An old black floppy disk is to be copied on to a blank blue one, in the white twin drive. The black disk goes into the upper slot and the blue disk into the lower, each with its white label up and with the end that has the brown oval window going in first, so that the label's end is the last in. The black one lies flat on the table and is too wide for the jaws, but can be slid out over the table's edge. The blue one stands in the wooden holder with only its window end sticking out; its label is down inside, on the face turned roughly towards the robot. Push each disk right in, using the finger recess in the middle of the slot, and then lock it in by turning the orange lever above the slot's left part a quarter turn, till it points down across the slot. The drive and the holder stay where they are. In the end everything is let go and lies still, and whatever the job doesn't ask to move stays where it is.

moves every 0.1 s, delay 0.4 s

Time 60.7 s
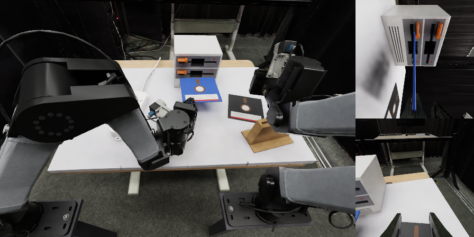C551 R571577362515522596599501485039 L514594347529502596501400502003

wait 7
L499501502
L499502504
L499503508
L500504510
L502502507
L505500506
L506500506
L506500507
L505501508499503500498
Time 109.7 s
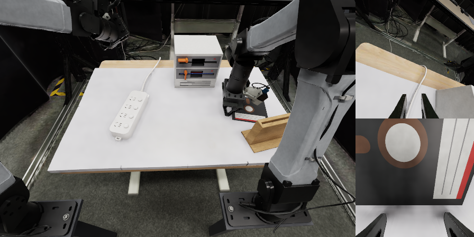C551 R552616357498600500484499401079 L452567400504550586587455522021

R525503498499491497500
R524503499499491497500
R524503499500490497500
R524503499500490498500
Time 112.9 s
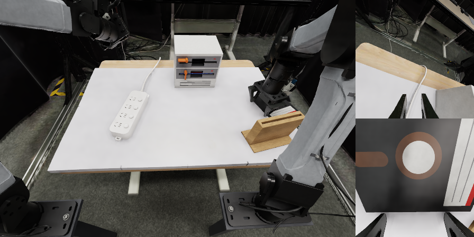C551 R583616356499600499537499407079 L452567400504550586587455522021

R510501502
R510501502
R510501502
R510501502
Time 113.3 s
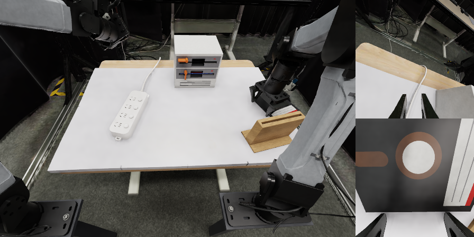C551 R584616356499600499539499408079 L452567400504550586587455522021

R508494502501499499513
R506486502501499499513
R506475509506500500506
R507463519513500500500
R514458527521501502500
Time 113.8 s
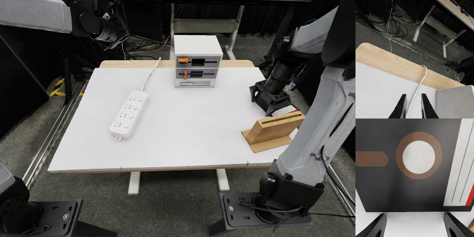C551 R584616356499600499539499408082 L452567400504550586587455522021

R519454531527502504500
R524458527530503506500
R522465517527503509500
R520472506525502511500
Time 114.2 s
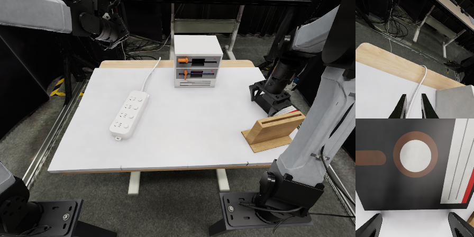C551 R585615357499600499539500408091 L452567400504550586587455522021

R520475504525501512500
R521474501526500512500
R521473499527500511500
R521473496528499510500
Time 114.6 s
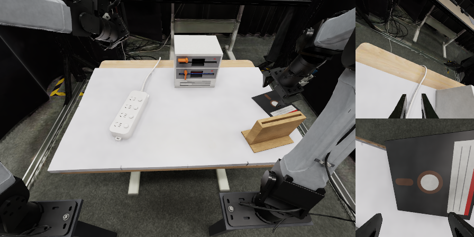C551 R594607364498596526532526409091 L452567400504550586587455522021

R520473494528499509500
R519474491528498508500
R518474489529498507500
R517475486530497506500
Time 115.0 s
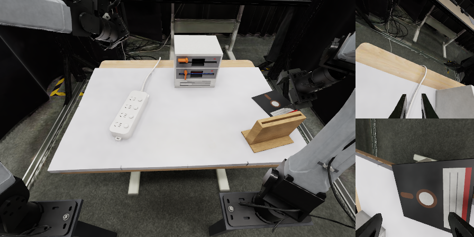C551 R604605363491587548521548415091 L452567400504550586587455522021

R516475484530497505500
R513478482530496505500
R510483481529495504500
R503494482528492505500
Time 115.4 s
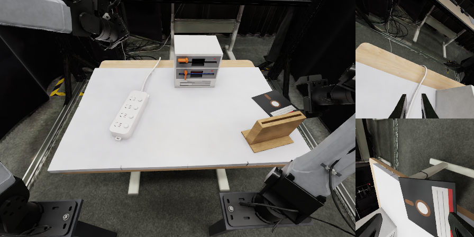C551 R613604359489572568512569429091 L452567400504550586587455522021

R497504484525491506500
R491503489518491507500
R488501495513491507500
R489498500511492504500
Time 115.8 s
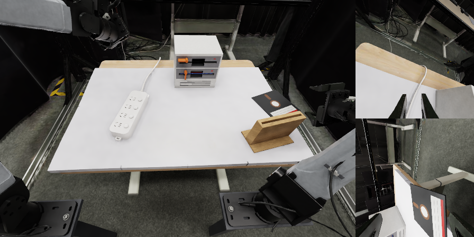C551 R622601354491550586511587451091 L452567400504550586587455522021

R491500501509493503500
R491502500507494504500
R493500500507495503500
R493499500506495503500
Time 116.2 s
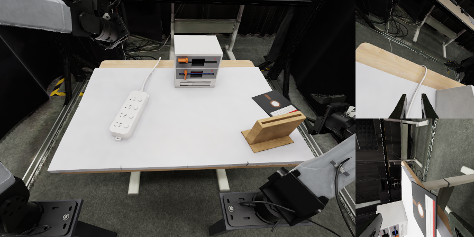C551 R622606351485535592510594466091 L452567400504550586587455522021

R493500500506495504500
R493500500506495503500
R494498499505495502500
R494496498504496502500
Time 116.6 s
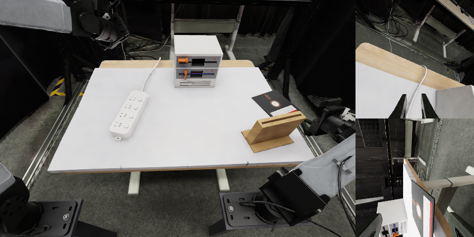C551 R621609352482530594510595471091 L452567400504550586587455522021

R496493499504496501500
R496493498504496501500
R496493498504497501500
R497493499504497501500
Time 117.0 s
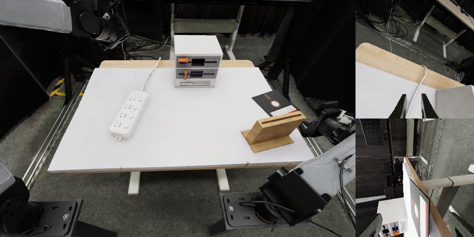C551 R620611352481528594508596473091 L452567400504550586587455522021

R497493498503497501500
R496494498503497501500
R497493498503496500500
R497493498503496500500
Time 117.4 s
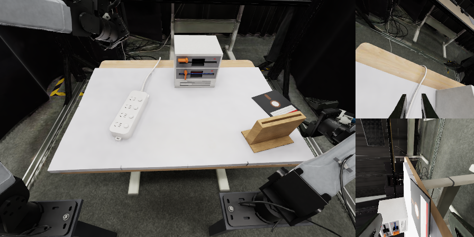C551 R620611352480527594508596474091 L452567400504550586587455522021

R497492499504496499500
R499490500505497498500
R499491500504497498500
R497492499504496499500
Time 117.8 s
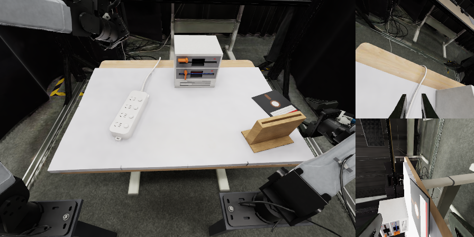C551 R620611352480528594506596473091 L452567400504550586587455522021

R497493499503496500500
R497493499503496500500
R498492499504497499500
R499491500505497498500
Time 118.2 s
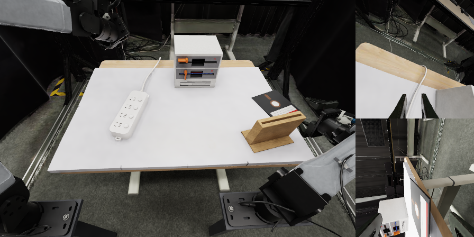C551 R620611352480527594507596474091 L452567400504550586587455522021

R498491499504497498500
R497493498503496500500
R497494498503496500500
R498492499504496499500
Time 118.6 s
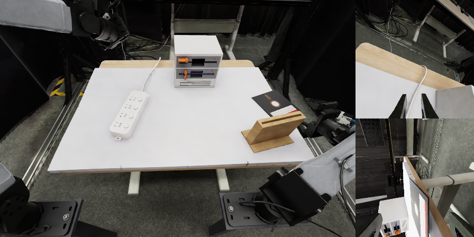C551 R620611352480527594507596473091 L452567400504550586587455522021

R499491499504497498500
R499491499504497498500
R499491499504497498500
R498491503504497498500
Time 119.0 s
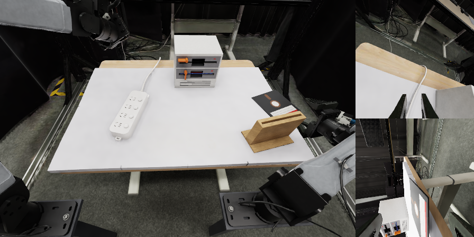C551 R619611352480528594506596473091 L452567400504550586587455522021

R497490507504496497500
R495491512504497498500
R494492515503497499500
R495495514502498501500
R498498509
R500498508
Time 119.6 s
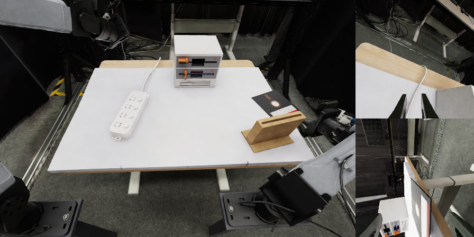C551 R619610353480526594509596475091 L452567400504550586587455522021

R501496509
R501496511
R501496511
R502495511
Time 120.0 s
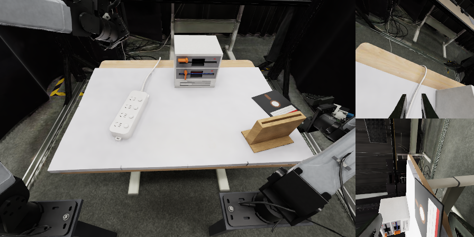C551 R617609357478525594510597477091 L452567400504550586587455522021

R504495509
R505494507
R506494505502500498500
R506493505502499497500
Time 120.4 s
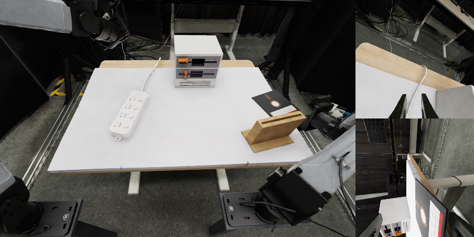C551 R616610359477525594508597476091 L452567400504550586587455522021

R505494505502499497500
R505494505502499497500
R505494505502499497500
R505494505502499497500
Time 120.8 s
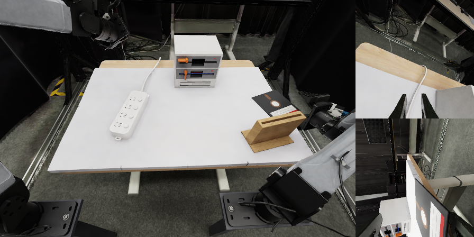C551 R616610359478525594507597476091 L452567400504550586587455522021

R505494505502499497500
R504495504
R501497502
hold
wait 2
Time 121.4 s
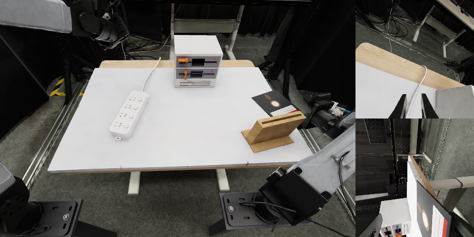C551 R617609360478524594509597477091 L452567400504550586587455522021

R499499500501499500460
R499499500501499500460
R499499500500499500460
R499499500501499500460
R500498500501499499460
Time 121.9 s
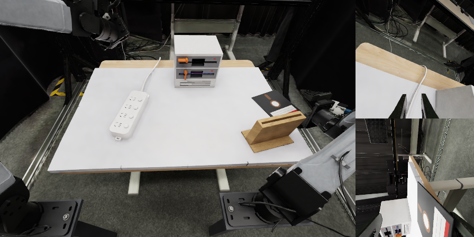C551 R617608361478524595509597477081 L452567400504550586587455522021

R500498501501499499478
R500498501
R500498501
R500498501
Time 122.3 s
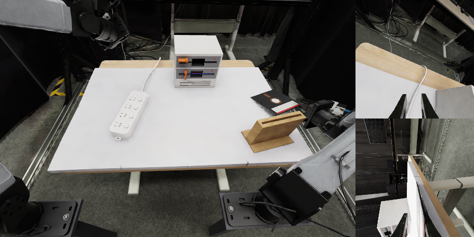C551 R617609360478524594509597477012 L452567400504550586587455522021

R500498501
hold
hold
hold
hold
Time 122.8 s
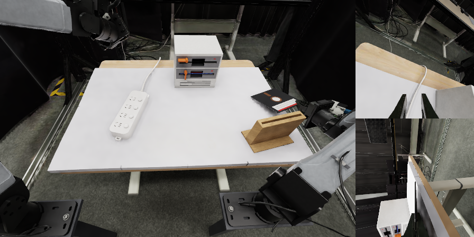C551 R617609361478524594510597477003 L452567400504550586587455522021

R499490499
R499482499
R499463499501501500498
R501442499502502497498
R495427498502505496498
R487425496501507496498
R473435494499509497498
